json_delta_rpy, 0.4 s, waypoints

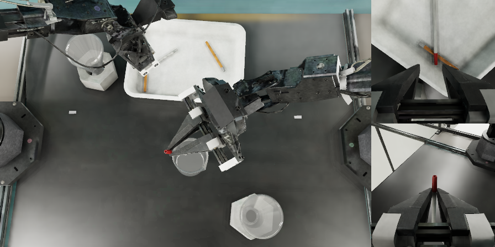R -49 27 223, -46 82 -35, 87 50 2, 5. L 209 119 84, 13 -18 -98, -81 -59 0, 30. Camera -161 -1 813, 26 1 -96, 2 -100 -1

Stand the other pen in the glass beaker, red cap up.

{"right": {"position": {"x": -4.6, "y": 0.3, "z": -8.6}, "rotation": {"roll": -1.2, "pitch": 0.7, "yaw": 0.5}, "grip": 0.00}, "left": {"position": {"x": 0.2, "y": -6.9, "z": 1.4}, "rotation": {"roll": -0.9, "pitch": -0.6, "yaw": -0.4}, "grip": 0.44}}
